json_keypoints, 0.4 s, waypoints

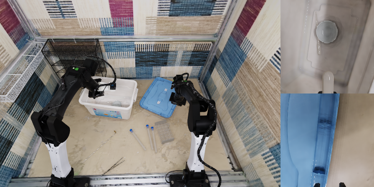R 450 -312 67, 21 -9 -97, -39 -92 0, 21. L 425 154 224, 27 -23 -93, -96 -1 -28, 9. Camera -122 -53 886, 63 -2 -77, -3 -100 0
{"right": {"points": [424.5, -301.4, 183.6, 457.6, -293.3, 66.8, 441.7, -331.5, 66.9]}, "left": {"points": [392.1, 182.0, 336.1, 411.0, 154.3, 220.0, 438.6, 154.5, 228.0]}}

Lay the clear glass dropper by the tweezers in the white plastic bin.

{"right": {"points": [424.4, -300.3, 183.5, 457.7, -292.6, 66.5, 441.6, -331.5, 67.0]}, "left": {"points": [450.7, 182.6, 255.3, 459.6, 152.5, 139.1, 478.9, 148.9, 143.2]}}
